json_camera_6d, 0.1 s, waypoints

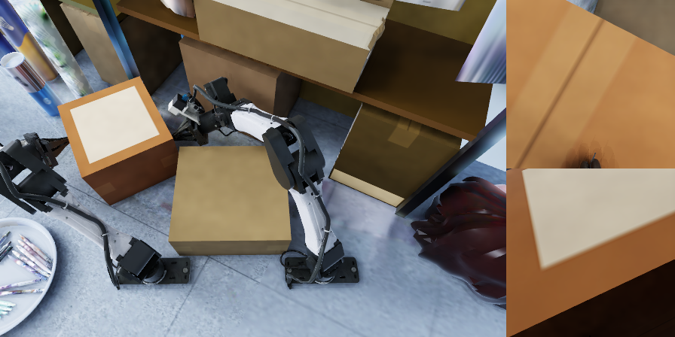R -225 -92 904, -91 35 20, -14 -74 66, 0. L -540 -84 906, 59 -48 65, -13 -85 -51, 0. Camera 890, 1 -49 -87
{"right": {"position": [-0.225, -0.092, 0.904], "rotation": [-0.378, -0.571, -0.729, -0.143, -0.742, 0.655], "gripper": 0.000}, "left": {"position": [-0.540, -0.084, 0.906], "rotation": [-0.800, -0.210, 0.562, -0.131, -0.853, -0.505], "gripper": 0.000}}

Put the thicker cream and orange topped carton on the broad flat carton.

{"right": {"position": [-0.240, -0.094, 0.889], "rotation": [-0.351, -0.549, -0.759, -0.178, -0.756, 0.629], "gripper": 0.000}, "left": {"position": [-0.547, -0.087, 0.916], "rotation": [-0.805, -0.226, 0.549, -0.126, -0.838, -0.531], "gripper": 0.000}}
